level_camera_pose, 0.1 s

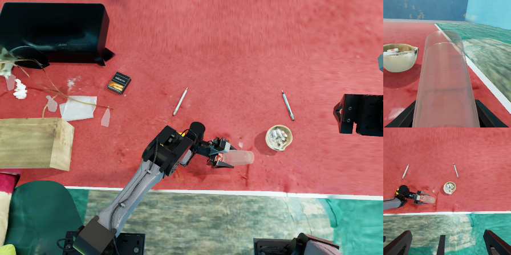R 326 487 214, 3 86 50, 100 1 -6, 92. L 158 1049 264, 95 14 -29, -29 -5 -96, 64. Camera 1105, 0 94 35, 100 0 0
R582622304503586550600501494092 L539762316595514471471495404064

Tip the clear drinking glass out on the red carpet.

L540761315595513470470498405040
